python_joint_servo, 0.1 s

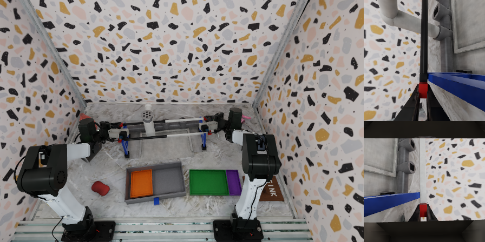R joints -3 113 65 21 -43 -94, 511 -212 135, 68 65 -33, 41 4 91, 12. L joints 5 102 46 31 32 89, 465 251 137, 81 -47 -34, -41 -5 -91, 12. Camera -128 -58 873, 64 -2 -77, -1 -100 1
right.servo_j([-0.044, 1.978, 1.129, 0.374, -0.753, -1.648])
right.gripper.move(0.012)
left.servo_j([0.086, 1.775, 0.809, 0.540, 0.563, 1.554])
left.gripper.move(0.012)

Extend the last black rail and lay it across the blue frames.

right.servo_j([-0.044, 1.980, 1.106, 0.446, -0.744, -1.645])
right.gripper.move(0.000)
left.servo_j([0.080, 1.779, 0.784, 0.619, 0.562, 1.563])
left.gripper.move(0.000)
